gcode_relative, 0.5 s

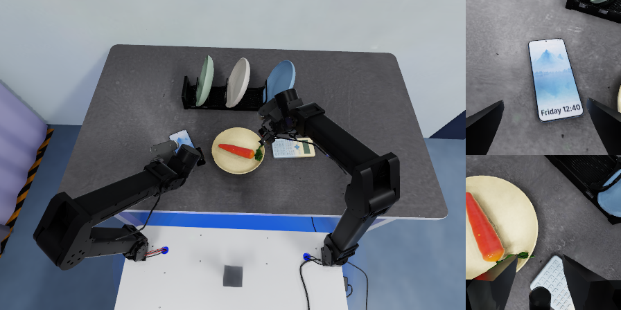R 396 -111 120, 38 29 -88, 69 -72 6, 50. L 300 198 77, 68 15 -71, 32 -94 11, 92. Camera -99 11 882, 46 0 -89, 3 -100 1

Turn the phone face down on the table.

T1 G91 G1 X9.4 Y-21.8 Z9.8 A2.3 B-2.5 C-6.7 S50.6
T2 G91 G1 X11.7 Y-14.5 Z-12.6 A0.9 B6.5 C3.9 S91.6
